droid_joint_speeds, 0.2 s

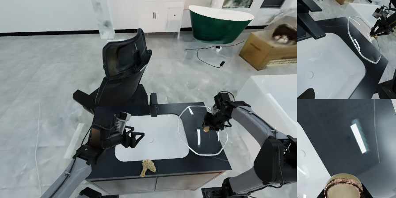R joints -3 90 70 -58 -9 25, 322 -293 111, 21 16 -97, -42 -88 -23, 34. L joints -23 57 38 -9 35 -13, 259 103 210, 46 -80 -39, -66 -60 45, 82. Camera -62 64 808, 66 -4 -75, -6 -100 0

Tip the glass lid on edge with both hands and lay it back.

[-0.16, 0.38, 0.07, -0.06, 0.30, -0.19, 1.00, 0.50, -0.58, 0.22, -0.99, -0.35, 1.03, 0.10]
